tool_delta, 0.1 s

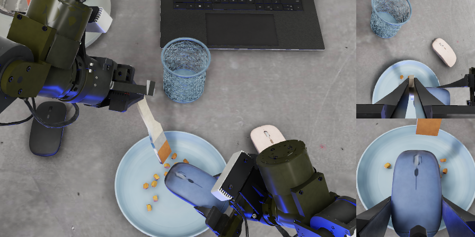R 72 664 250, -60 71 36, 52 0 86, 56. L -42 526 346, 56 76 33, 81 -42 -40, 4. Camera 727, 3 86 51, 100 -3 0

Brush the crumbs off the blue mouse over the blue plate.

R500500500500500500488 L497500501499499501496
